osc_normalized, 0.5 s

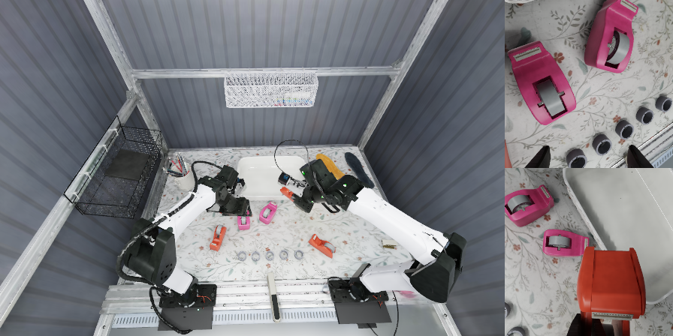R 275 -90 226, 43 35 -83, 82 -53 19, 9. L 261 105 133, 3 -45 -89, -30 -86 42, 59. Camera -121 66 886, 63 0 -77, -2 -100 -1

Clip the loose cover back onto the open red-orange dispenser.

[0.084, -0.206, -0.062, 0.077, 0.301, -0.492, 1.00, 0.001, 0.002, 0.010, -0.004, -0.007, 0.001, -0.25]
